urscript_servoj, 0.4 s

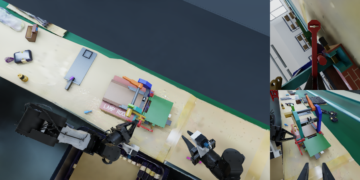R joints 27 49 33 -15 -34 -18, 208 -169 205, 37 83 -41, 91 -41 0, 25. L joints -85 105 35 38 -59 90, 175 36 74, 89 -36 -27, -5 54 -84, 8. Camera 64 -26 1053, 24 12 -96, 45 -89 0
servoj([0.4769, 0.8525, 0.5825, -0.2544, -0.6006, -0.3227]) # right
rq_move(189) # right
servoj([-1.4919, 1.8385, 0.6030, 0.6686, -1.0372, 1.5655]) # left
rq_move(233) # left

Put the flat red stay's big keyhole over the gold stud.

rq_move(185) # right
servoj([-1.4574, 1.8102, 0.5806, 0.6987, -0.9695, 1.6052]) # left
rq_move(255) # left
